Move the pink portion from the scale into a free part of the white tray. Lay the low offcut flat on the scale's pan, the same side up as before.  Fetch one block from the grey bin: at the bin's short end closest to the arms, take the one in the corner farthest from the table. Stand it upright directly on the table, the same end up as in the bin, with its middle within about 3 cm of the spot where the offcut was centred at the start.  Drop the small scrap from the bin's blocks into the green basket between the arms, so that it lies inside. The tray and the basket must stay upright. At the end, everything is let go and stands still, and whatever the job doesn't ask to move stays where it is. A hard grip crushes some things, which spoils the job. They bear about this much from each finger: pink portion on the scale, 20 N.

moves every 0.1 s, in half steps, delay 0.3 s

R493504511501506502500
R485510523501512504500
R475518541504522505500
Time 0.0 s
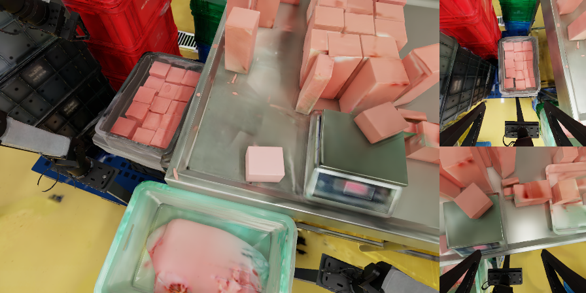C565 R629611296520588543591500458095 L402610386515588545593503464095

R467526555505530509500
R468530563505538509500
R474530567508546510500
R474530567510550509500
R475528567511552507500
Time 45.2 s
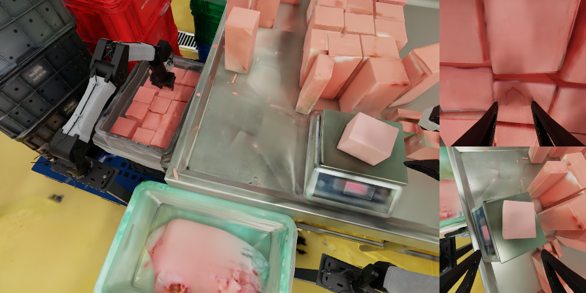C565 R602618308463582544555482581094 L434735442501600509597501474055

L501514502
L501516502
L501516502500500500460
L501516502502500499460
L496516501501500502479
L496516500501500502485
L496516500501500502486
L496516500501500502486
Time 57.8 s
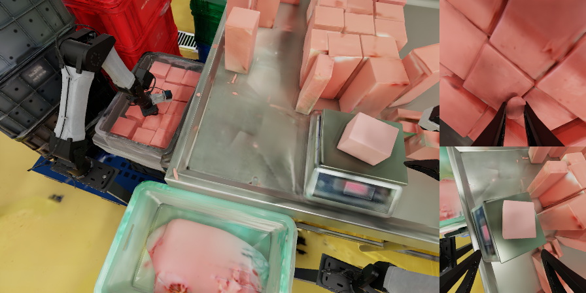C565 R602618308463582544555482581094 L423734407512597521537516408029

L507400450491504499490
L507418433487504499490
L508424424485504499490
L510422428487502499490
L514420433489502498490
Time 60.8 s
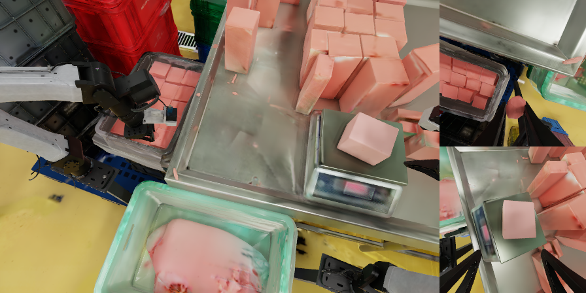C565 R602618308463582544555482581094 L446663335520598499506498400029

L518484434504496500490
L518492434504498500490
L519498436505498502490
L521502435504500500490
L525504435506500498490
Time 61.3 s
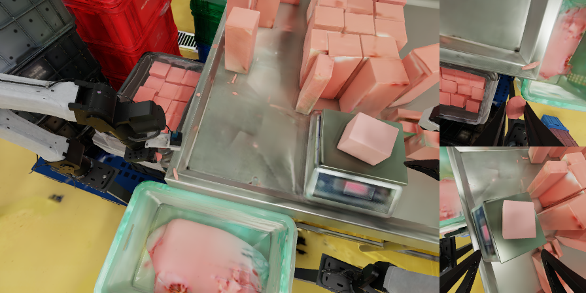C565 R602618308463582544555482581094 L451661317519598497498497400029

L528510437505502496490
L528514437504502494490
L529522438504504494490
L529528438504506494490
L530534442502508493490
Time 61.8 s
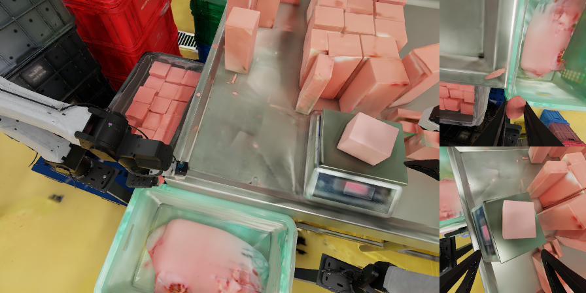C565 R602618308463582544555482581094 L453665301514599496490498401029

L529540445502508493490
L526544450502510493490
L523552451502510493490
L521556452502512493490
L518558455502512495490
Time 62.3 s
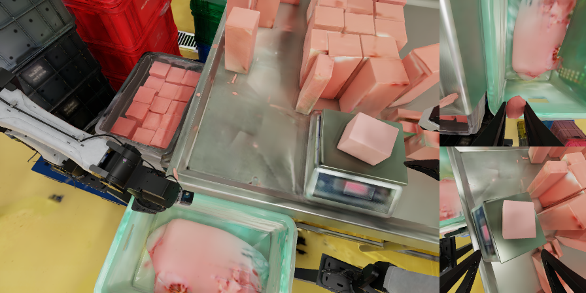C565 R602618308463582544555482581094 L456675288511599496480498402029

L513540472502506495490
L511536479502506495490
L510528481502506495490
L508530480503506497490
L505528483504506499490
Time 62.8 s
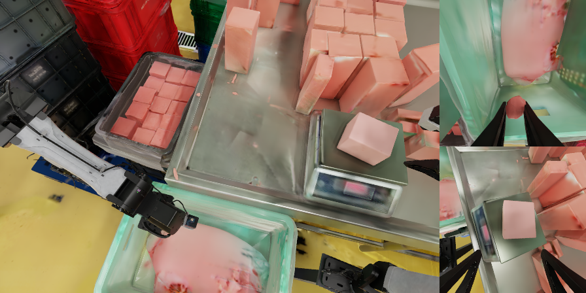C565 R602618308463582544555482581094 L458687278510599495471498404029

L507514489
L510508492500504496490
L509506490500504496490
L509508490500504496490
L507510489503506497490
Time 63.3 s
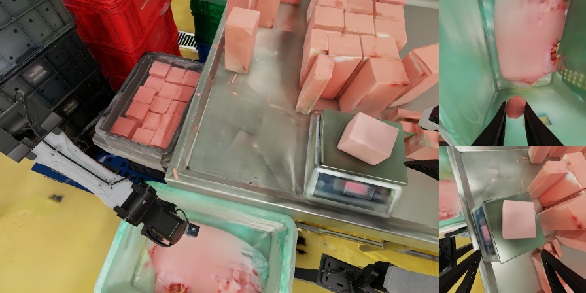C565 R602618308463582544555482581094 L458693275509599495468498405029

L507508489503506497490
L509506488503506497490
L510500492502504495490
L509496497
L508494499
